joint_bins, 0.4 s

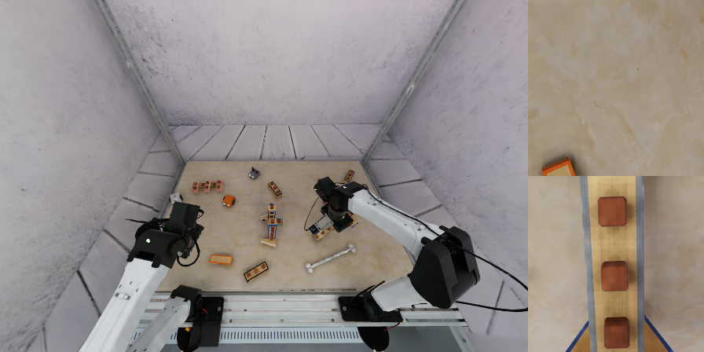R joints 26 91 70 -67 18 -92, 279 -230 128, 15 -28 -95, 89 46 1, 57. L joints -11 49 52 -68 -17 -75, 195 318 191, 45 22 -86, 84 -42 34, 51. Camera -43 62 784, 65 0 -76, 0 -100 0

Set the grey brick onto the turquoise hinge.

128 127 127 129 126 127 159 128 128 128 128 128 128 143
